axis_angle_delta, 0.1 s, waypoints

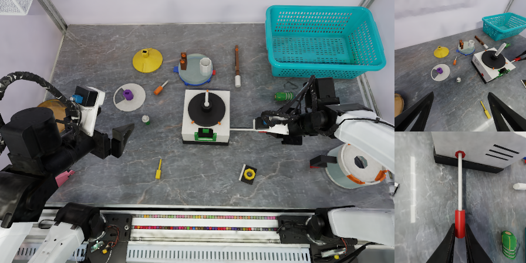R 280 -202 39, 24 47 -85, 97 -2 26, 15. L 236 218 205, 76 -37 -54, -44 -90 0, 95. Camera 5 -2 693, 38 3 -92, 1 -100 -3

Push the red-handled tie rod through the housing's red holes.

right position: -0.1 2.7 0.0; rotation: 0.06 0.02 -1.00 1.5; gripper: 0.0
left position: 0.0 0.0 0.0; rotation: 0.13 0.96 0.23 0.5
